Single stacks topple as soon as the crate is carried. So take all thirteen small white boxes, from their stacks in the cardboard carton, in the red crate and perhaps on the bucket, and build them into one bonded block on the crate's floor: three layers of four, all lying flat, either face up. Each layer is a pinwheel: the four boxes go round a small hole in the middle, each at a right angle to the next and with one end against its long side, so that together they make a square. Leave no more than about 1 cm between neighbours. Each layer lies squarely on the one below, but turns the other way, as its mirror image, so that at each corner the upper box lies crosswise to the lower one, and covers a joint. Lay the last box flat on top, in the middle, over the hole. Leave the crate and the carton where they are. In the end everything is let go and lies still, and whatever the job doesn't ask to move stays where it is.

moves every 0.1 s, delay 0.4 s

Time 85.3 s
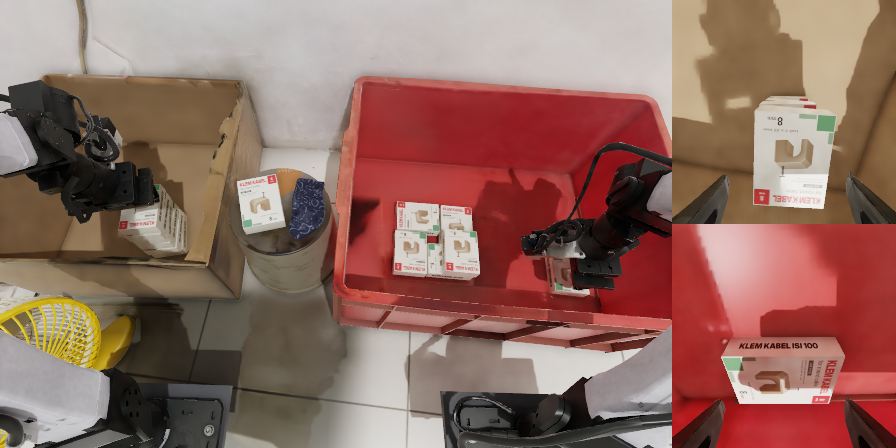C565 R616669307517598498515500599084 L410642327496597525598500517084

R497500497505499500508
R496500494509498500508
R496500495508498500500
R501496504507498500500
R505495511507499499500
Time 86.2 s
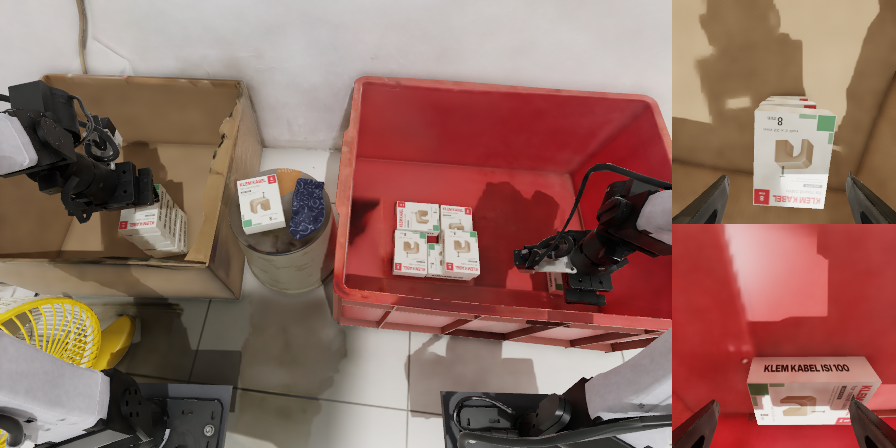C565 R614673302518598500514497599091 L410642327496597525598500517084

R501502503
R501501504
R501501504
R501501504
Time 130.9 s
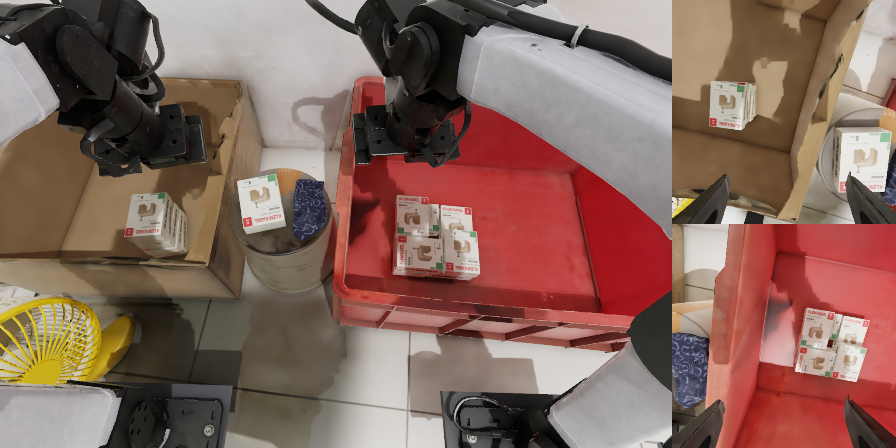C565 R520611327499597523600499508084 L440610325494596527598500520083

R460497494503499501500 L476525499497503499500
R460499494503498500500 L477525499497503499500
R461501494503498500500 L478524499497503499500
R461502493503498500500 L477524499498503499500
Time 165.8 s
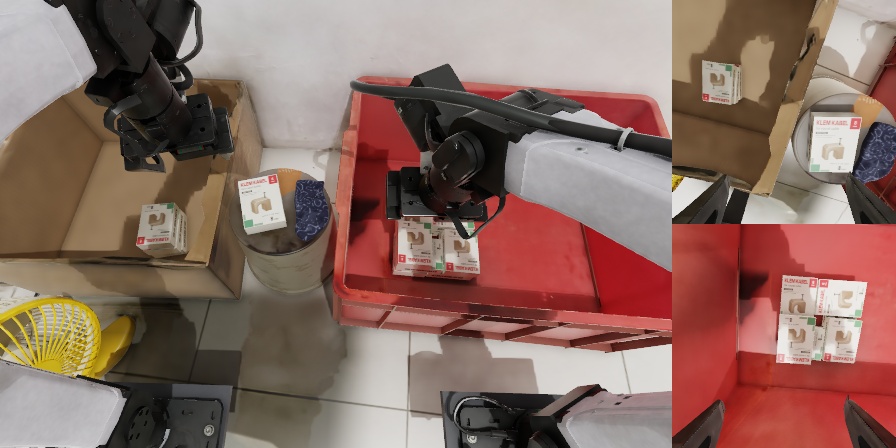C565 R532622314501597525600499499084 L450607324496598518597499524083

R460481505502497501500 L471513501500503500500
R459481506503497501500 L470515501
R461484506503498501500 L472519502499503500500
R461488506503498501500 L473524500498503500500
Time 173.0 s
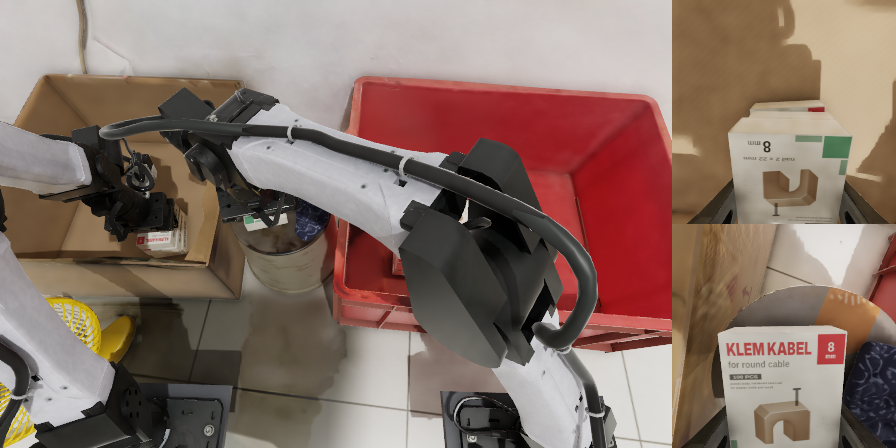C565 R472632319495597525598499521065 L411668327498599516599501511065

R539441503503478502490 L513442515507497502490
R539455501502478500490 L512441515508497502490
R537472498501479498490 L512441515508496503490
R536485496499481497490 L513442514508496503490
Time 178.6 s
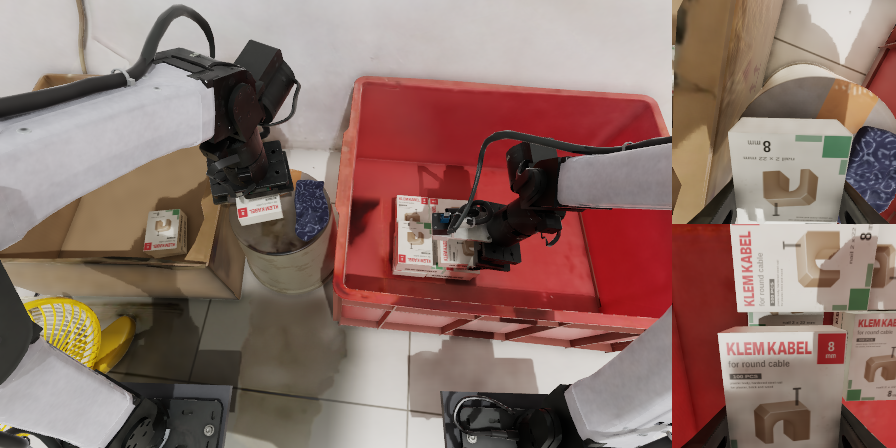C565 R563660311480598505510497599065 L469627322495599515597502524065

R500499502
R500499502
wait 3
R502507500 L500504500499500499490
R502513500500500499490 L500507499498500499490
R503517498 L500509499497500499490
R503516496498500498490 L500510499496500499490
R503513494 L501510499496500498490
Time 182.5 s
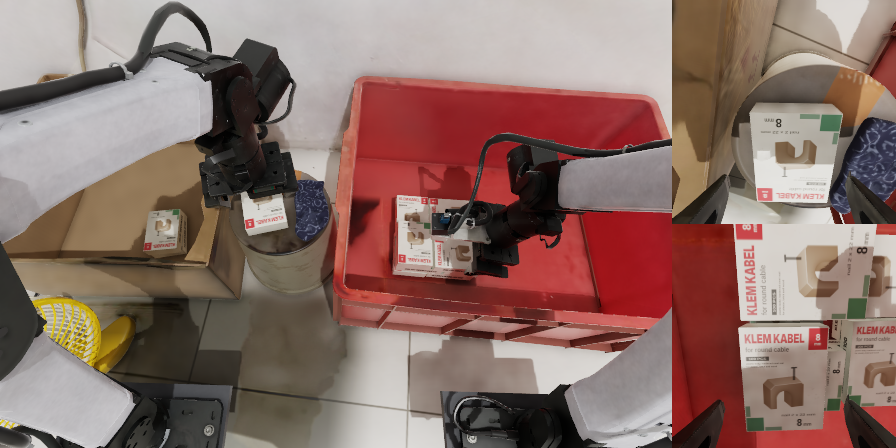C565 R562658311477597506510496599084 L469625320497600509597501524083

R471454513503521501500 L481475504506504499500
R482467511503517500500 L488480502505503499500
R479467511503517500500 L487481502506503499500
R476464510502518500500 L485482502506503499500
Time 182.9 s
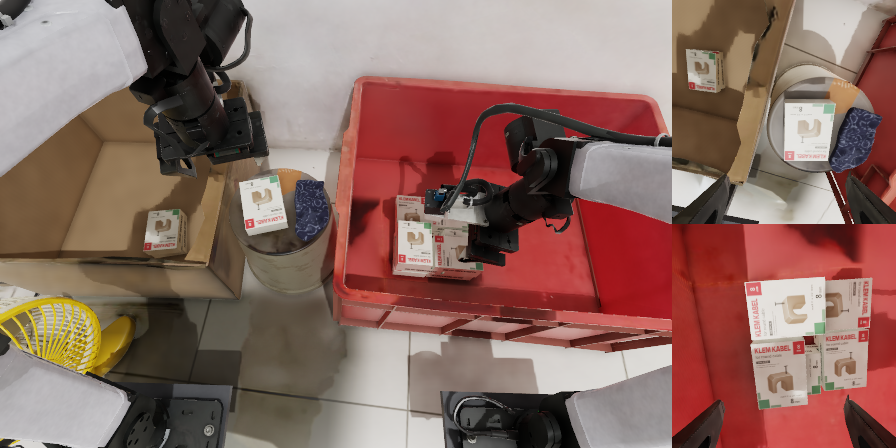C565 R555644312476597510517494598084 L462608322498599513597499524083

R469459511502519500500 L480483502506503499500
R466457512503520500500 L476491501505503500500
R466459512502522499500 L473498501503503500500
R466462512502522499500 L472506500502504501500
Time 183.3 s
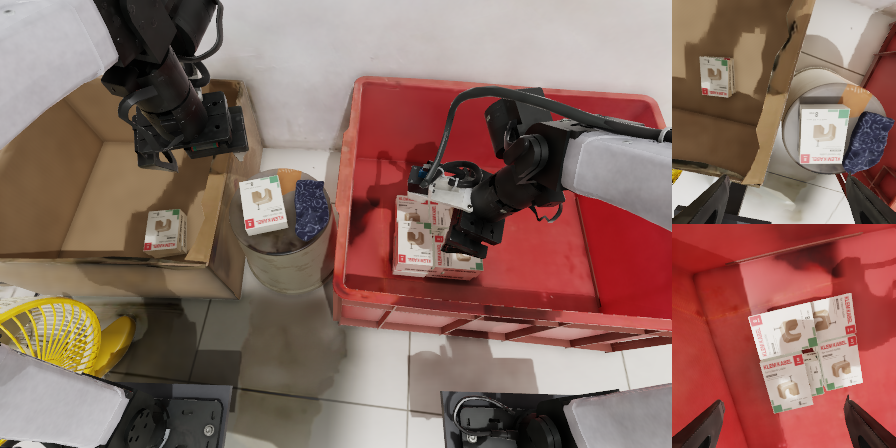C565 R547636313476596512532496595084 L456607323497599513598500522083

R468466513502522499500 L473511500501504501500
R469472511502521499500 L475514500501505501500
R468477510500520498500 L476516500501505500500
R468479509500519498500 L477519499500505500500
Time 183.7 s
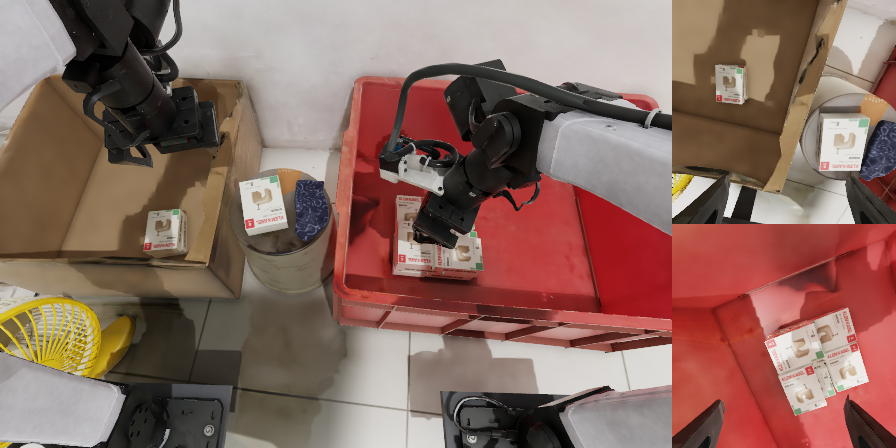C565 R535626313479597512547499588084 L446606325497599515598499522083

R468477511502519499500 L478522498499504500500
R468477511503519499500 L480524499499504500500
R467478511503519499500 L480528499498504500500
R465481510503518499500 L481530498497504500500
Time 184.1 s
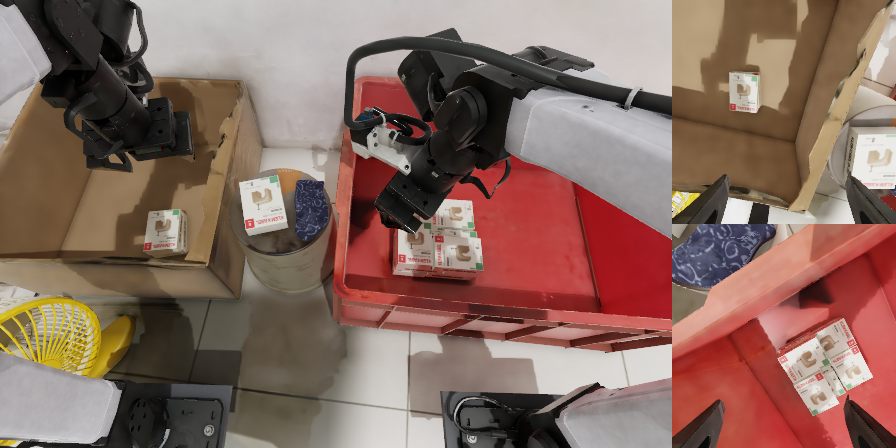C565 R524618314482597514561500580084 L436612326497599515598500520083

R465483510503518499500 L481530497498504500500
R465485510503518499500 L482529498499504500500
R464487510503519499500 L482529498499504499500
R464491510504518499500 L484530498499504499500
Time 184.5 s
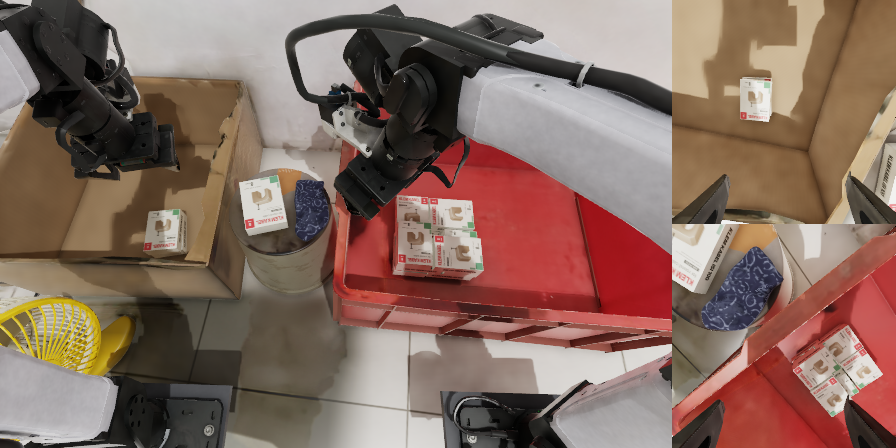C565 R512613316484597516571501570084 L428620327497599515598500519083

R463494510504518500500 L485532497499504499500
R464497509504518500500 L487533497499504499500
R464500509504518500500 L488533496499504499500
R465504508504518499500 L490534496499504499500
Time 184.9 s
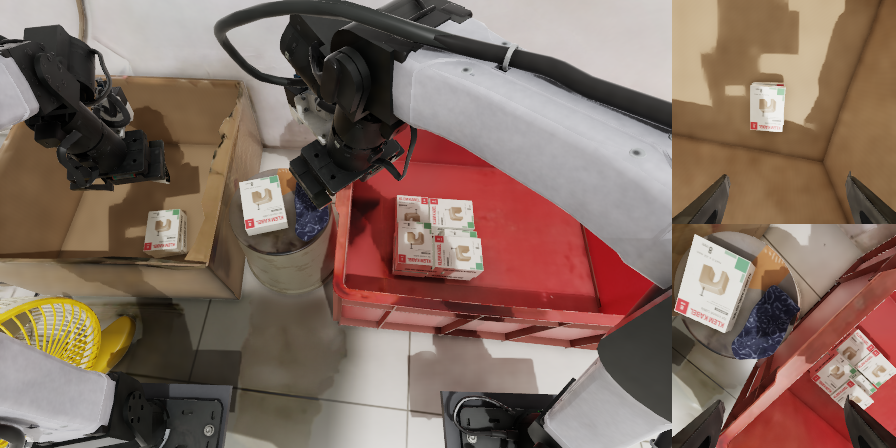C565 R500610317487598517580501559084 L420629327497599515599501517083

R466507508504518499500 L492534496499504499500
R467510508504518499500 L494535496499503499500
R468512508504517500500 L496536496499503499500
R472514507504517500500 L499534495499503499500
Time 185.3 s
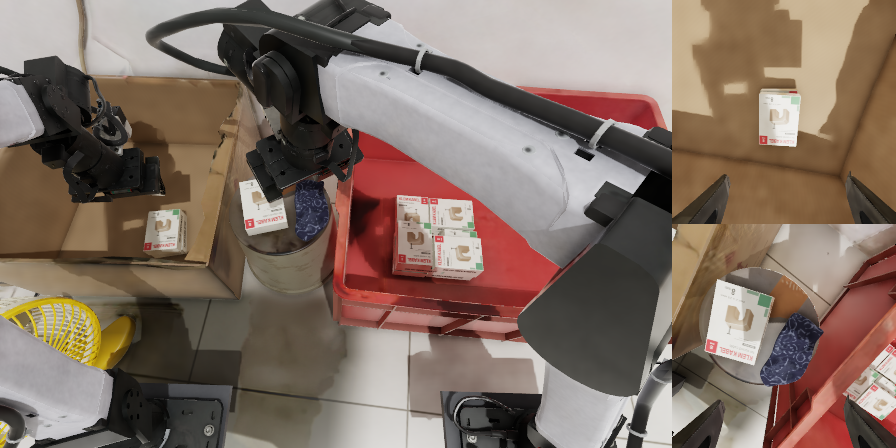C565 R488611319489598519588501548084 L414640328497599516599501515083

R476513506504515500500 L501531495
R481510506504513499500 L502525495
R488506505505509499500 L503521496
R493504505505506499500 L503517496
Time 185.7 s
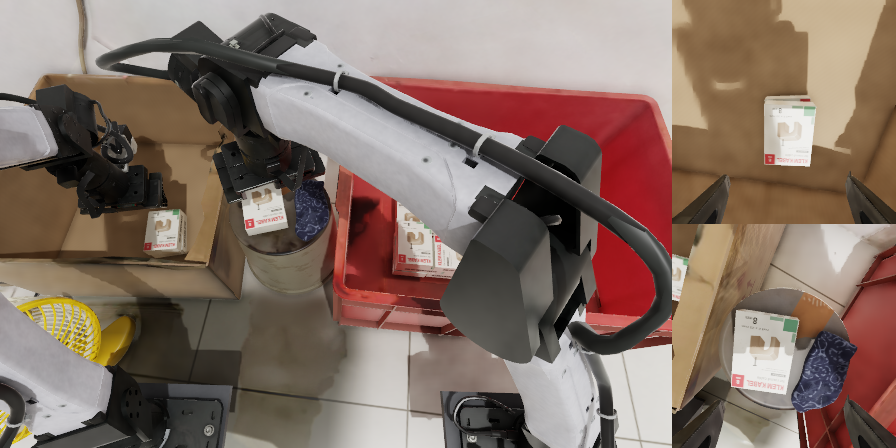C565 R477617320492598520594500534084 L410651328497599516599501513083

R496502504505504500500 L504515496
R498503503505503499500 L504513495
R500506501504502498500 L504512496
R501503501504502498500 L504511496
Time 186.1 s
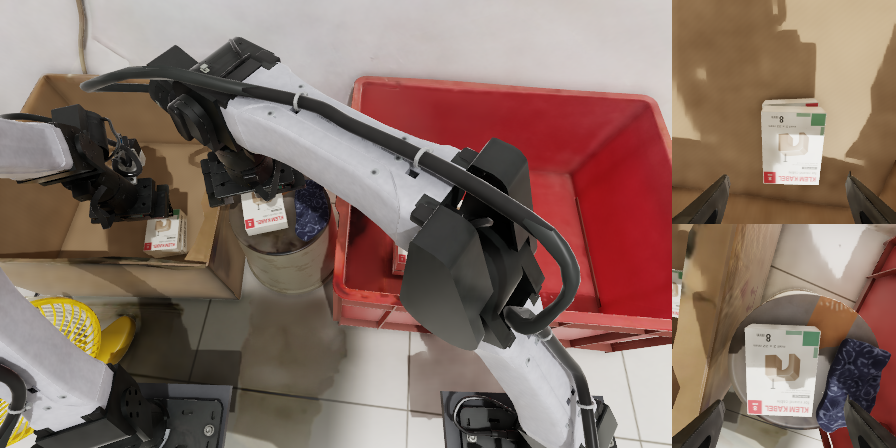C565 R472623320495598519597500525084 L410658328497599516599501512083

R500501501504501498500 L504511496
R500500501504501498500 L504510496
R500498501504501498500 L504508496
R500497501504501498500 L504505496
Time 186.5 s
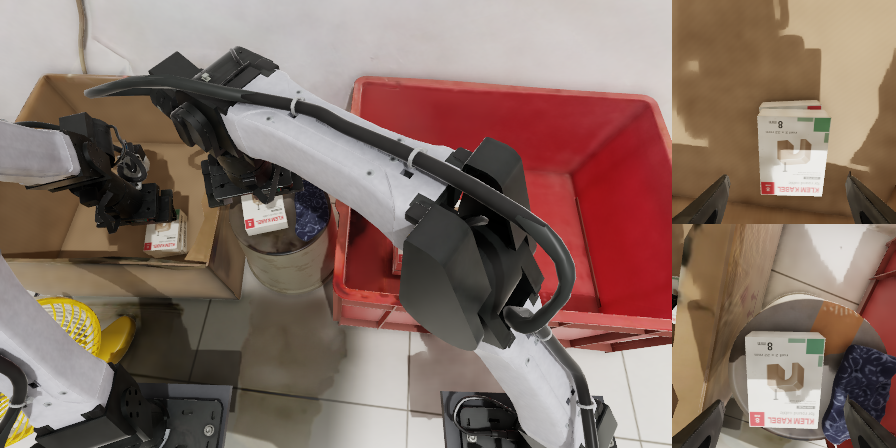C565 R471625321494598521597501523084 L410663328497599516599501511083

R499496501504501499500 L504503497
R499496501504501499500 L504502497
R500496501504501498500 L503502497
R500495501504501498500 L503502497
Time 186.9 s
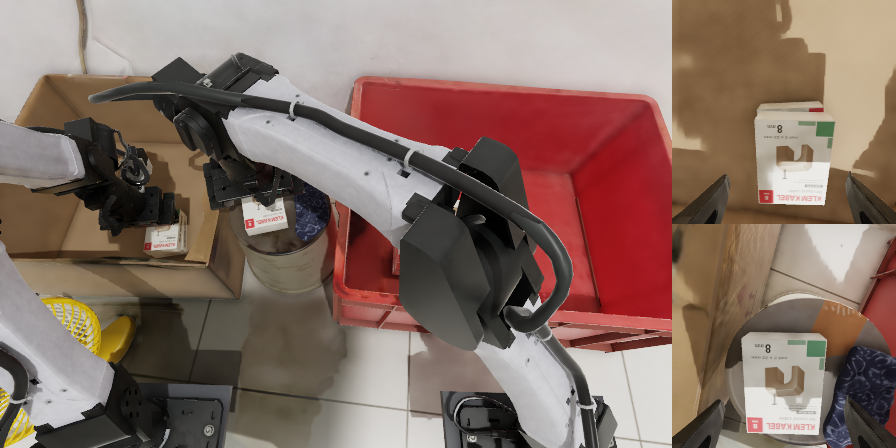C565 R471626321494598521597501523084 L410665328497599516599501511083

R499495501503501499500 L503501498
R499495501 L502501499
R500495501
R500496501
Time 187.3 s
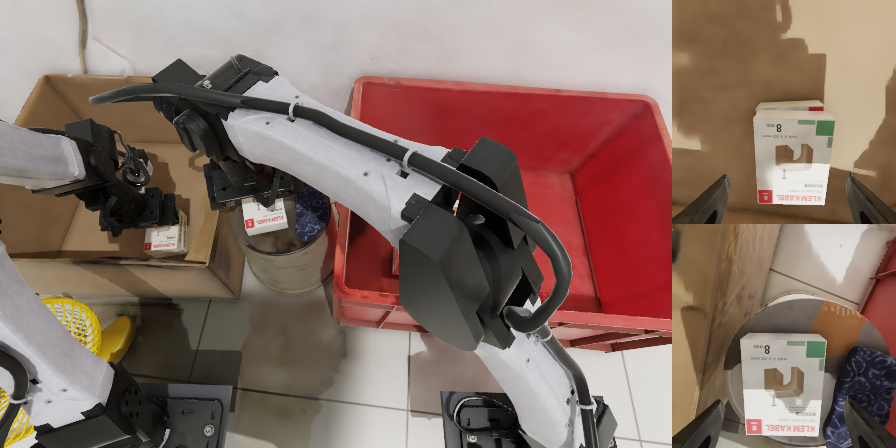C565 R471627321495598522597500523084 L410665327498599515599501511083

R499496500
R499496500
R499496500
R499503500 L501506500
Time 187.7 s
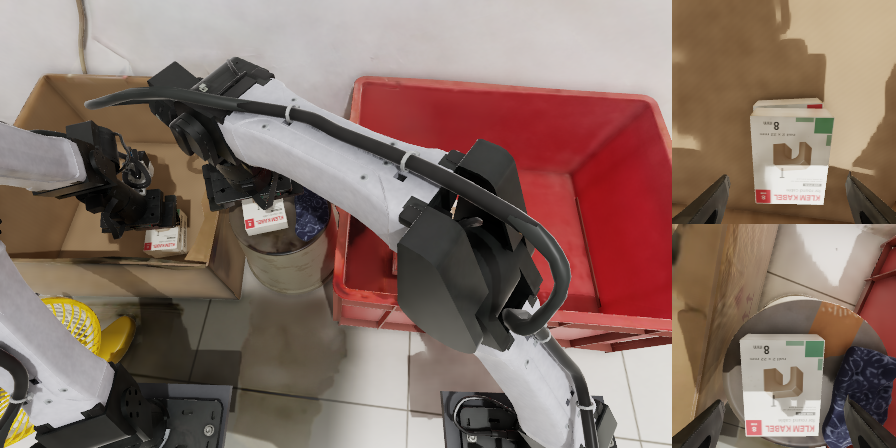C565 R471626321497597523598498522084 L410666327498599515599500511083

R499509500 L502512500
R500514499 L503516498
R503515497 L503516496
R503512497 L502512497
R502509497 L502510498
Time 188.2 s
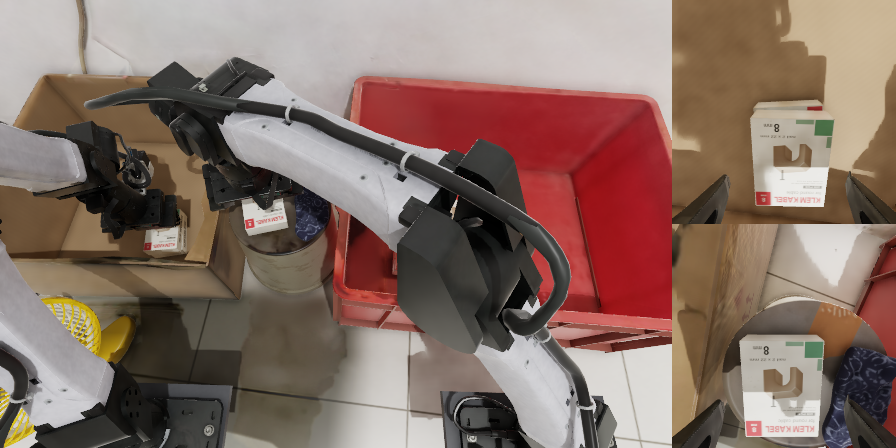C565 R471627321496597524598499522084 L410666327498599517599500511083

R502508497 L502510498
R502508497 L502510498
R502507498 L502510497
R501504498 L501507498
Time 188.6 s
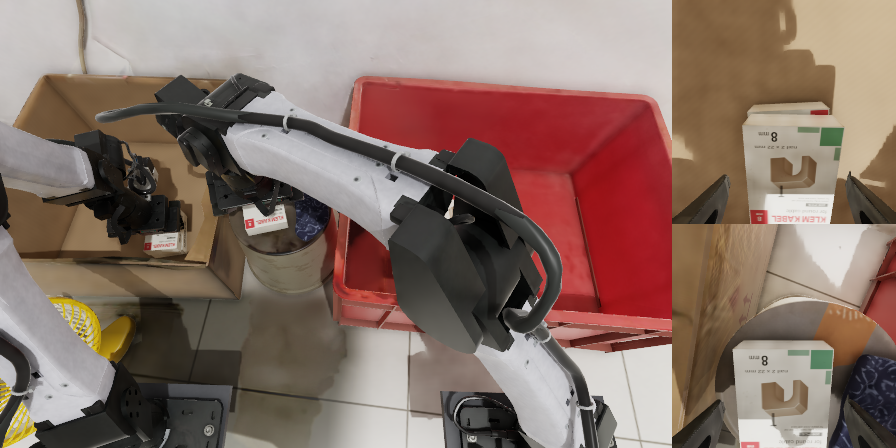C565 R471631321496597524598498522084 L410671327498599516599500511083

R501501498 L501504498
R501500498 L501502499
R501500498
R501500498
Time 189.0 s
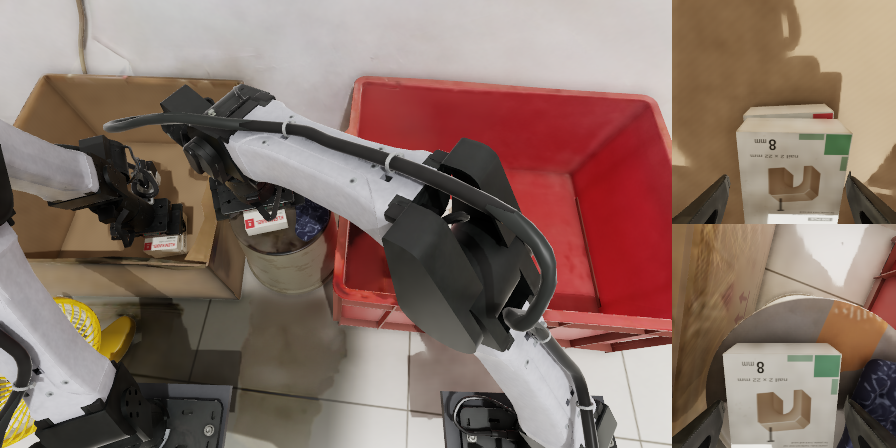C565 R471634321497597524598498522084 L411674326498599516599500511083

R501498498
R500497499
R499495500
R499496500
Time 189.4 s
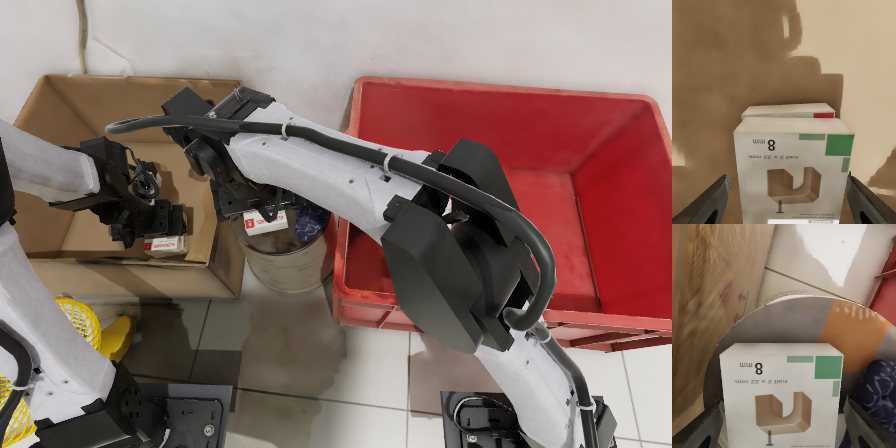C565 R471635321497597524598498522084 L411674326498599516599500511083

R499497500
hold
hold
hold
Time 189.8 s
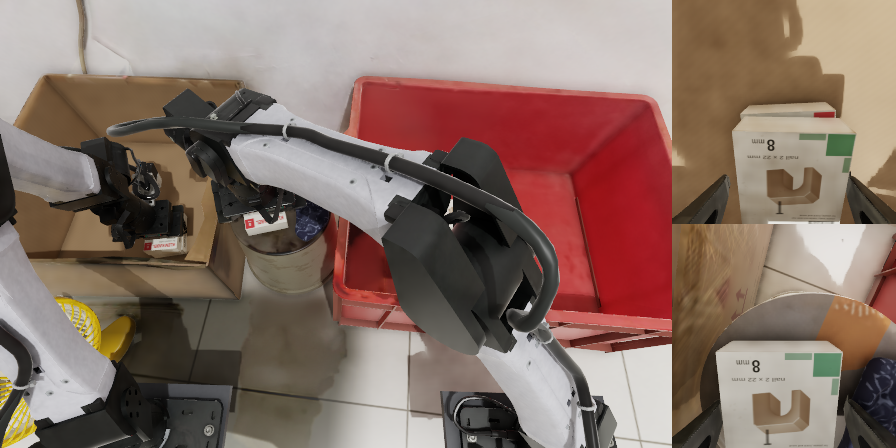C565 R471635321497597524598498522084 L411674326498599515599500511083

R500501500500500500470 L500500501500500501470
R500501500500500500470 L500500501500500501470
R500501500500500500486 L500500500500499501486
R500501500500500500490 L499500500500499501489
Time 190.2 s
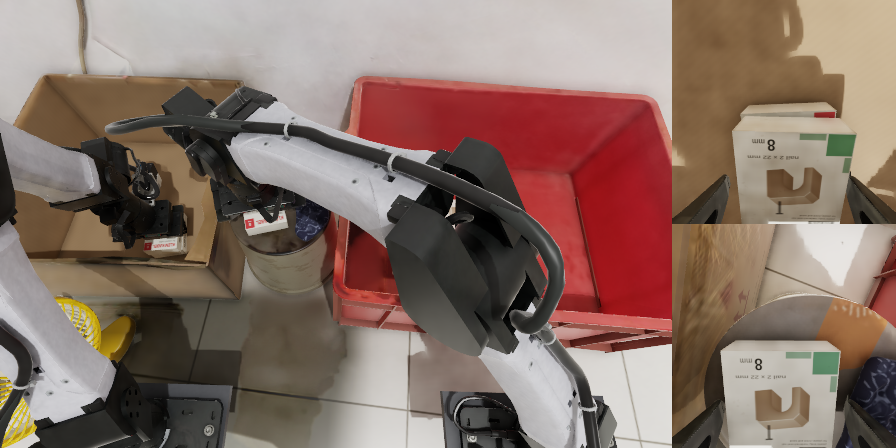C565 R471634321496597524598498522084 L411674326498599515599500512083

R500501500500500500490 L499500500500499501489
R500501500500500500490 L500500500500500501489
R499491500502500502490 L499493505503500501490
R498482501503500504490 L497486509505500501490
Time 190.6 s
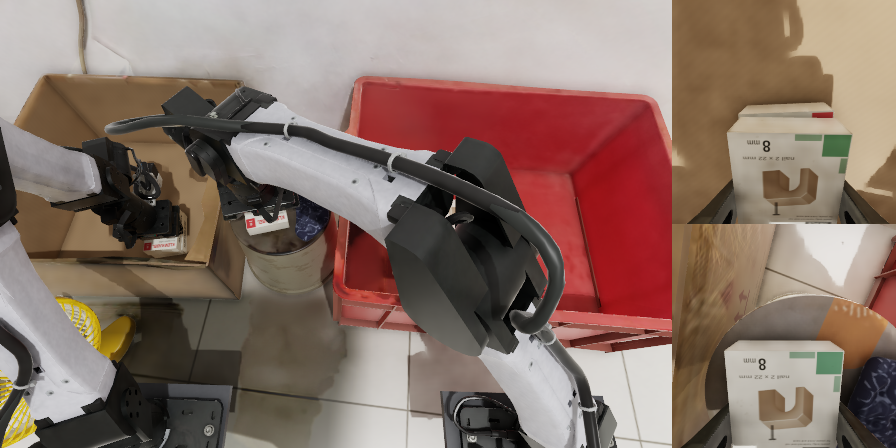C565 R471634321496597524598499522065 L411674326498599515599500512065

R498470501503500503490 L497475509505500501490
R498461502503500503490 L497463510506500501490
R508446504503502503490 L497449509505500501490
R515433506504504504490 L498441508504499501490
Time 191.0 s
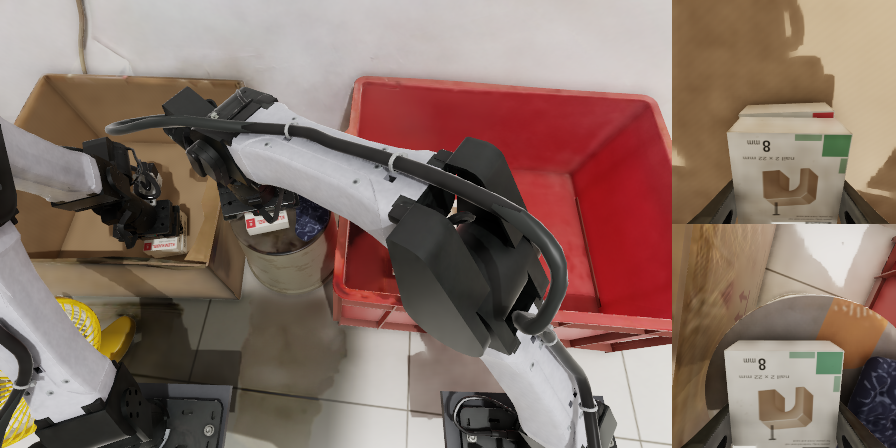C565 R471634321495597525598499522065 L411674326498599515599500512065

R525424509505505505490 L499439509505499501490
R530422513506506506490 L499437514506498502490
R540434516505507504490 L500435517507498502490
R543446516504506503490 L501435517507498502490
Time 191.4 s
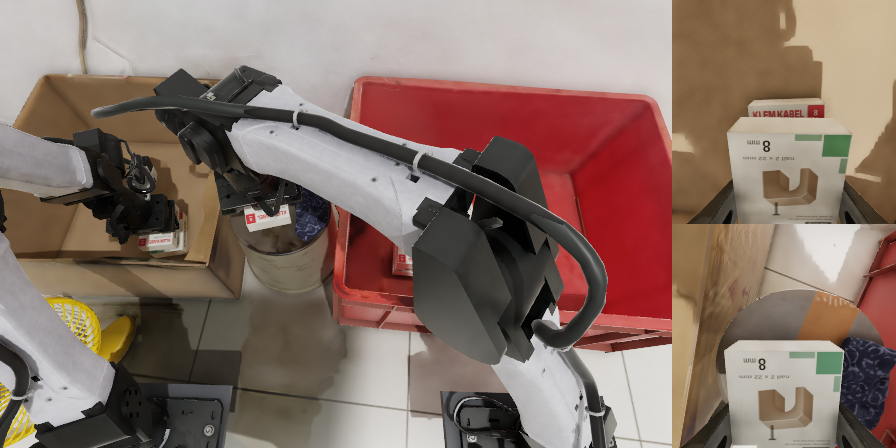C565 R474624319497597524598498522065 L411667325498599515599500512065

R542463513503505501490 L503436515507498502490
R538474512503503501490 L505437514507498502490
R526485508 L502451514507498502490
R529496506 L504451513507498502490
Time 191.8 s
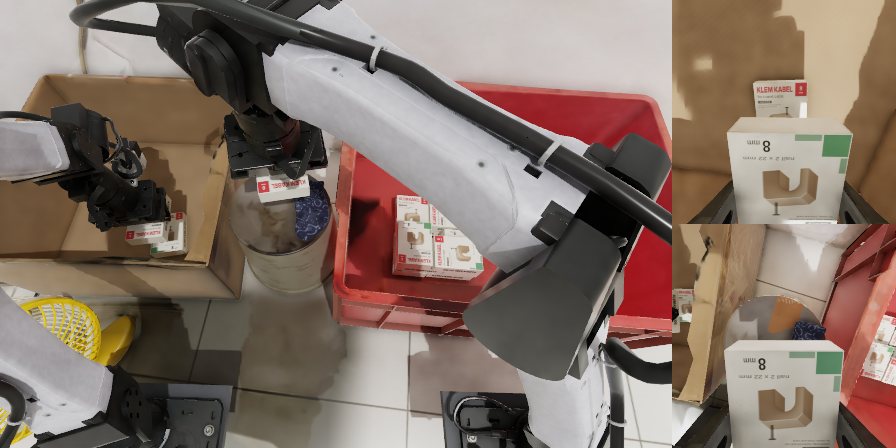C565 R484602320495596527599501516065 L413653324499599512599499514065

R532504507500500498490 L508449508506498502490
R527504506 L506454509506498502490
R528505507 L508450512508498502490
R529508507500500499490 L511448508507497502490
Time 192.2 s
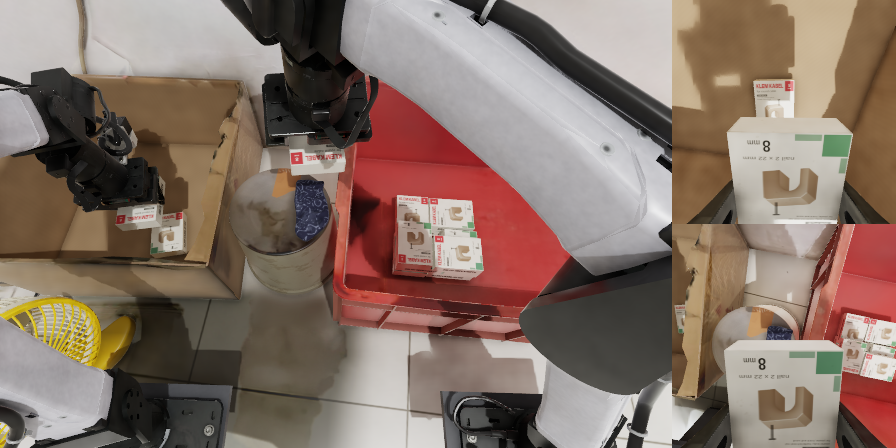C565 R495593322494595530599503510065 L416640325499599513599499515065

R526508505 L510456507506498502490
R527512506500500499490 L513453508508498502490
R527516506500500500490 L517452505506497501490
R523513504 L514459504506498501490
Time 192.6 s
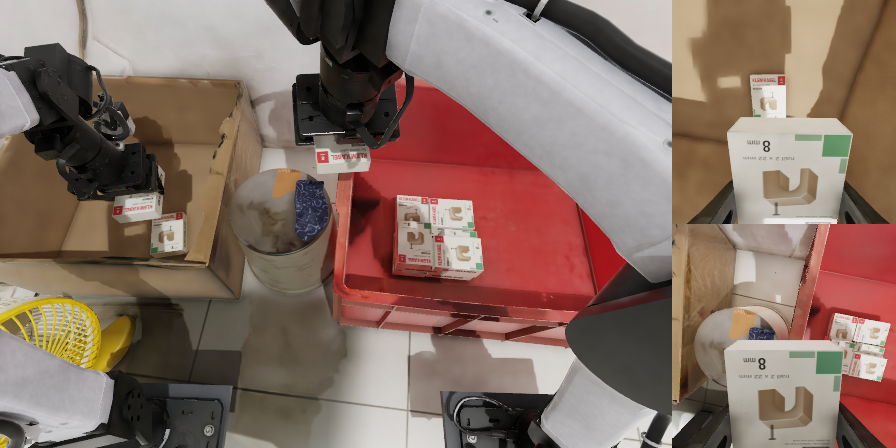C565 R502594324495595530600502509065 L420632325499599512599499516065

R525515505499500499490 L515461508507497501490
R525518506500500499490 L517464504505497501490
R531524505 L521465503504497500490
R533526506499501498490 L520467504505497500490
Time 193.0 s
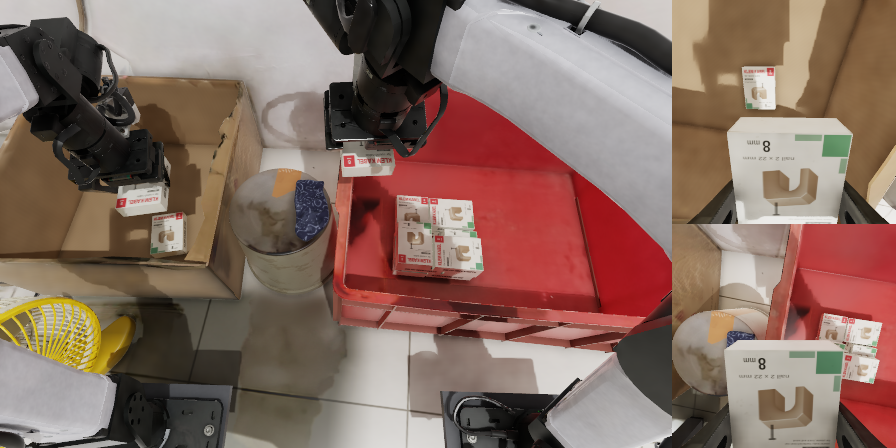C565 R512599325496595531600502506065 L427623324499599510599499516065

R531527506 L519470504505496500490
R530528505499500499490 L520472503505496501490
R528529505499500499490 L521474502505497501490
R527530504498500498490 L521476502504497501490
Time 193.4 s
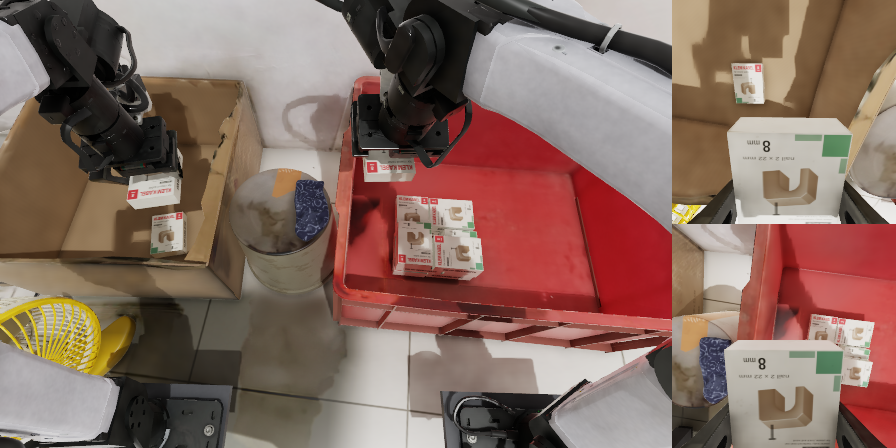C565 R520605327497595532600502503065 L434617324500600509599499517065

R526531504497500498490 L520478502504497500490
R527532503497500498490 L521481503504496500490
R527533503497500499490 L521485502503496500490
R527535502496500499490 L521487501502496500490
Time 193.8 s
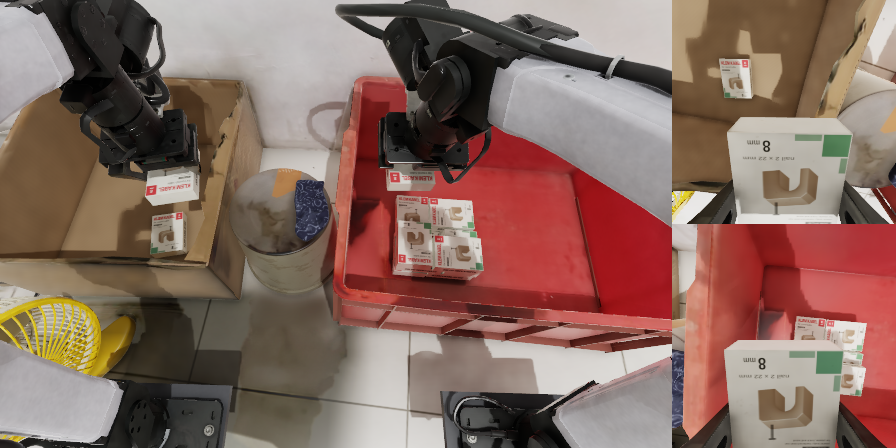C565 R529615329498595532600502500065 L442614323499600508598499518065

R527536502496500499490 L521490501501496501490
R527538502495500498490 L521493502501497501490
R527541500494500498490 L521495502501497501490
R528544499494500498490 L520495502502497500490
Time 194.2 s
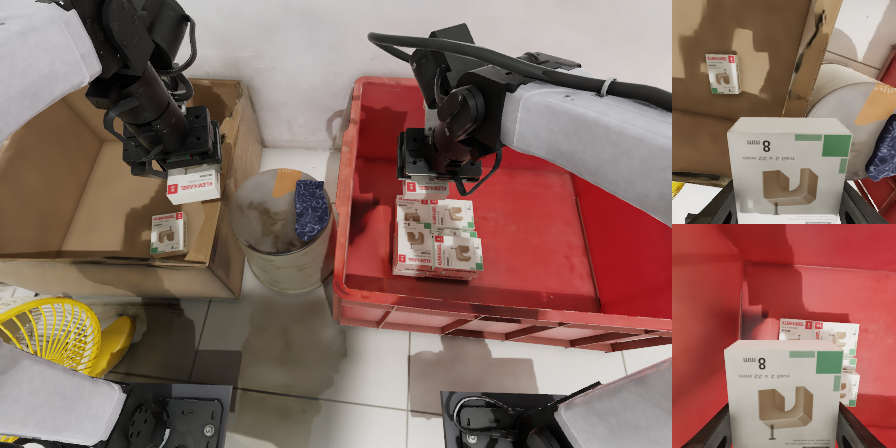C565 R536623330500595532600501497065 L449613323500600509598499519065

R530545498493500498490 L520496502502497500490
R531544498493500498490 L520498502502497500490
R532542499494500499490 L520501504502496500490
R532541499495500499490 L519504505503496500490
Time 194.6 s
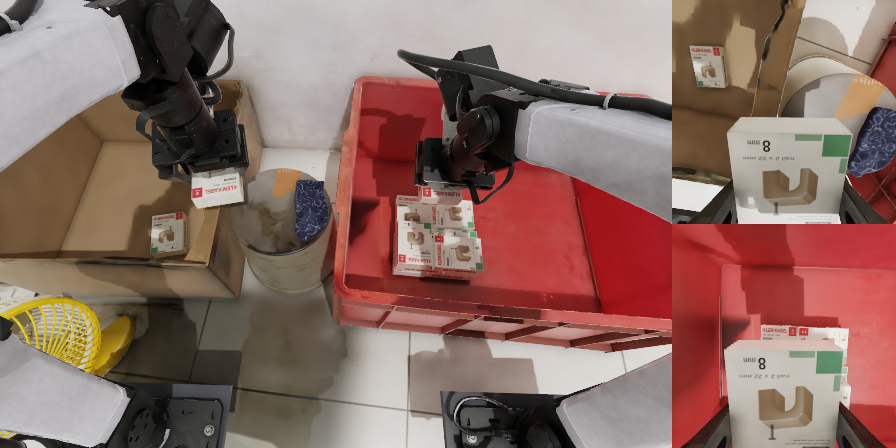C565 R545632332501594533600501493065 L459614321499600507598499520065

R532537498494499499490 L514507505503497500490
R529533497494499499490 L509508503502497500490
R524529497494499500490 L503511500
R515529496495498500490 L499514498
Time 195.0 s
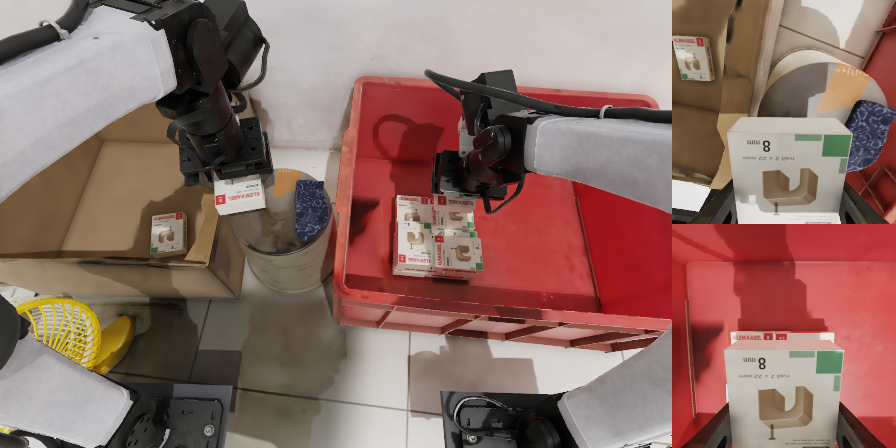C565 R553640333503594533600501490065 L465616320499600505598500521065

R507530494495497500490 L498514498
R503530493494497500490 L497512498
R503528492494498500490 L497510498
R503525494495498500490 L497509499
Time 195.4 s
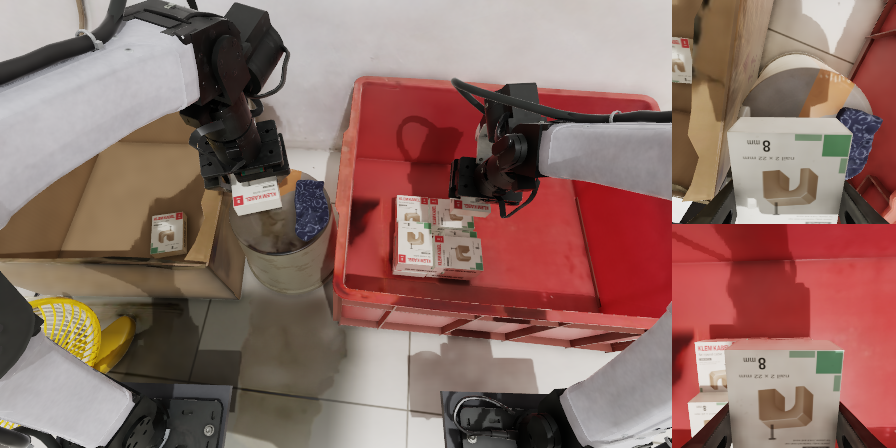C565 R562647335504595532599500487065 L470619322501600508597498523065

R503524493495499500490 L497508499
R503525493495499500490 L497508499
R503525493494499500490 L496508498
R503523493494499500490 L496505498
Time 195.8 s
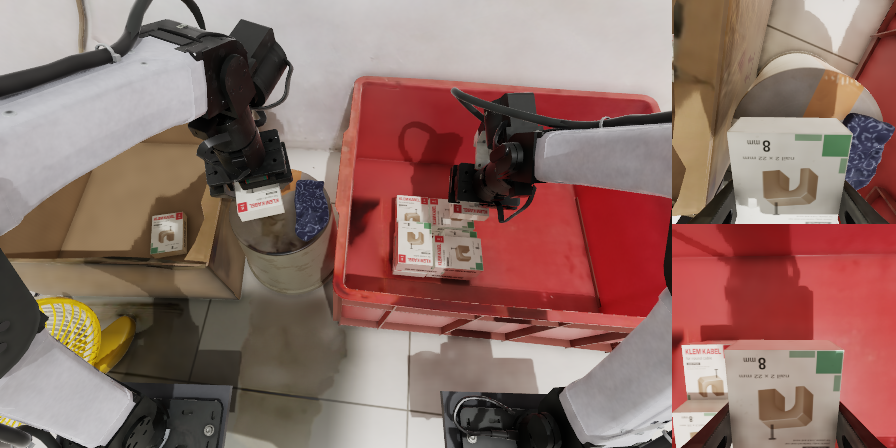C565 R563651335504595532599500488065 L471624321501600508597498524065

R503519493495499500490 L497502499
R503516495496499500490 L497500500
R503516494495499500490 L497499500
R503515494495499500490 L497499500
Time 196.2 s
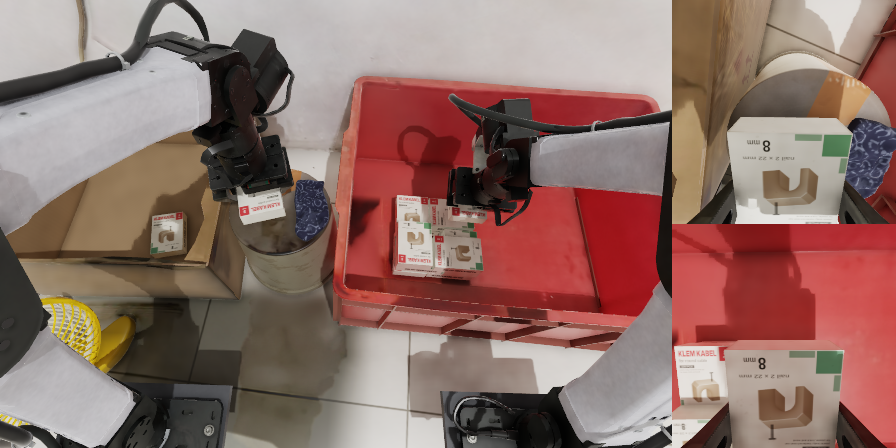C565 R563654335504595532599500488065 L470626321500600508597498524065

R503515494495499500490 L497499500
R503512496496499500490 L498499500
R502506498 L498499500
R501502500
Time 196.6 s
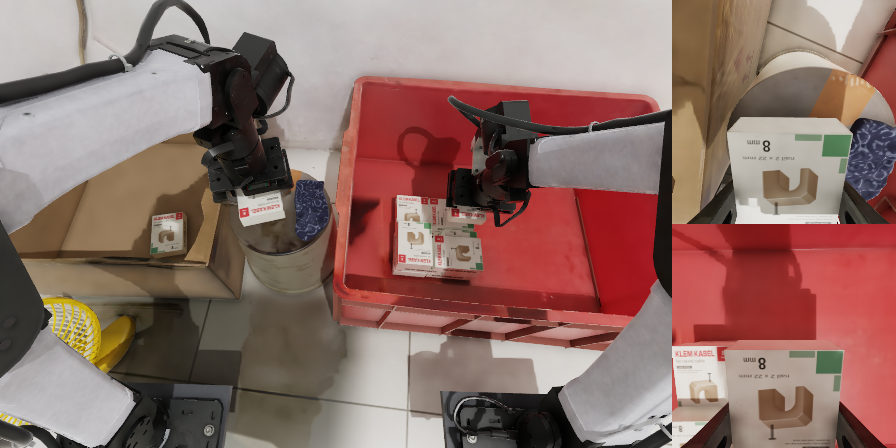C565 R563655334504595531599500489065 L470627321500600507597498524065

hold
hold
hold
hold
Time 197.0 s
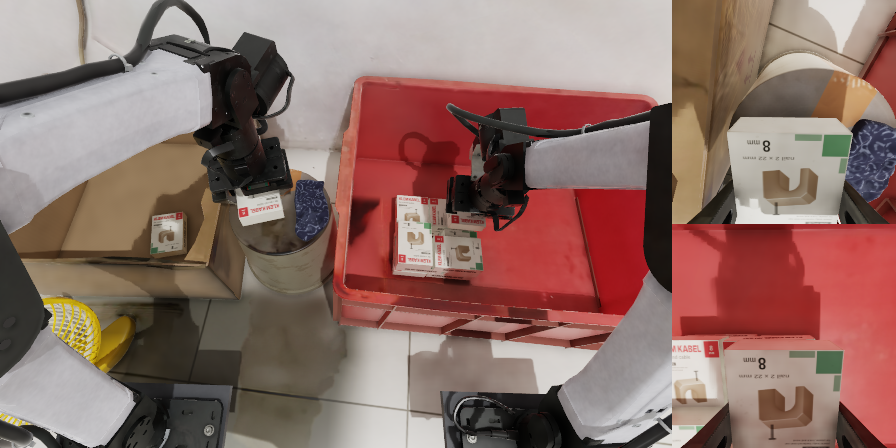C565 R564659333504596528599499489065 L470627321499600508597499524065

R500499502
R500499502
R500498502
R500498503
R500499502
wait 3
R501508499 L500504500501500500490
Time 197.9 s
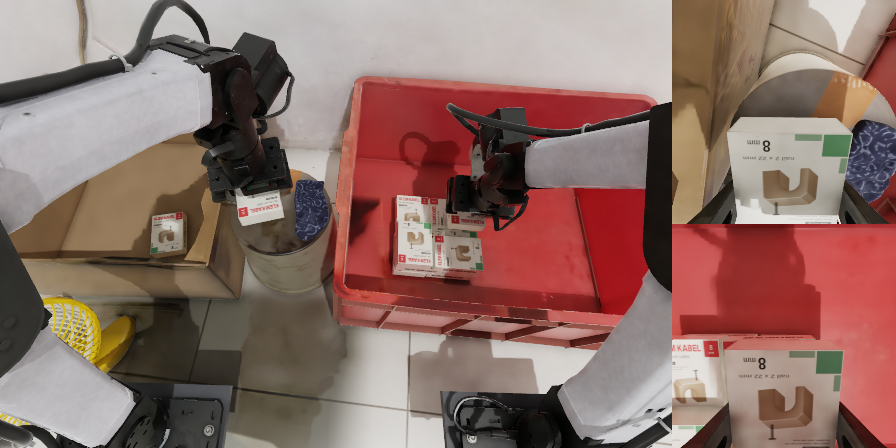C565 R564659333504596527599499490065 L470627321499600508597499524065

R501514499 L500508501502500501490
R501518497 L500511501
R500518494 L500509502503500501490
R500514492 L501507501
R500511489497500500490 L501507500
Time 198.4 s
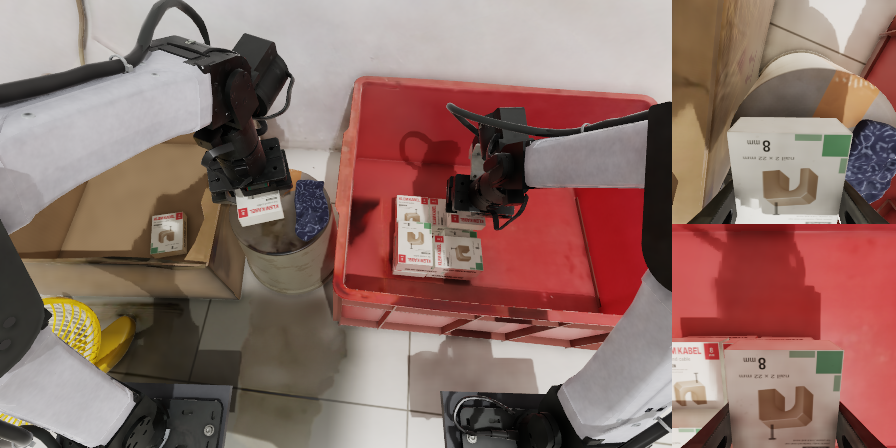C565 R564659334504596528599499490065 L470628321499600507597499524065

R500509487496500500490 L502507502503500500490
R500509486496499500490 L502509502503500500490
R500509485495500500490 L502509500503500501490
R499510484495500500490 L502508501503500501490
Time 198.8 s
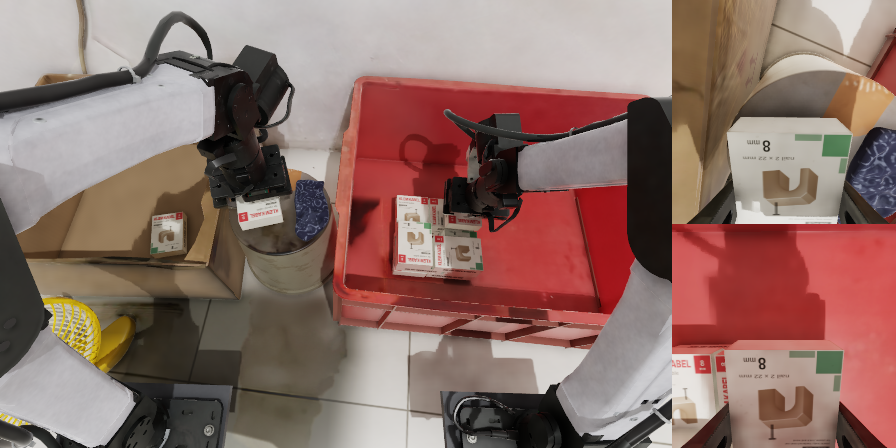C565 R564663335504596529599499489065 L469630321498600509597500524065

R500509485495500500490 L502505501
R500508487496500500490 L501502501
R499507487496500500490 L501501501
R499506488497500500490 L502500502
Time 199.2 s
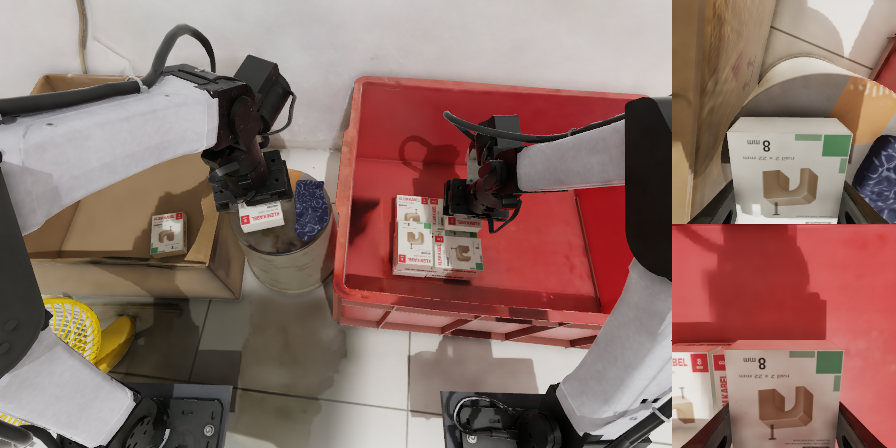C565 R564664334504596528599499489065 L469633321498599511597500524065

R500506488497500500490 L502500502
R500506488497500500490 L502500502
R499504492
R499502496
